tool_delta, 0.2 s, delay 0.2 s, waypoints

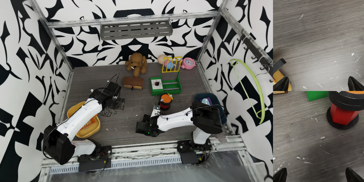R 94 870 371, 9 70 71, 98 8 -20, 85. L -145 769 421, 6 91 41, 99 0 -15, 85. Camera 940, -2 83 56, 100 2 0

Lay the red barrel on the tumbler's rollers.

R529519509508523490499 L499499500500500500501
